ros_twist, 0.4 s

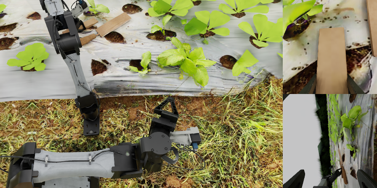R 290 -13 331, 40 92 -5, -7 -3 -100, 92. L -32 600 193, 47 40 -79, 59 -81 -6, 46. Camera 170 -381 934, 6 58 -81, 99 -10 0

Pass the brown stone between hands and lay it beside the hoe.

right_twist: {linear: {x: 0.000, y: 0.000, z: 0.000}, angular: {x: 0.00, y: 0.00, z: 0.00}}
right_gripper: {position: 0.092}
left_twist: {linear: {x: 0.000, y: 0.002, z: 0.001}, angular: {x: 0.00, y: 0.00, z: 0.00}}
left_gripper: {position: 0.000}
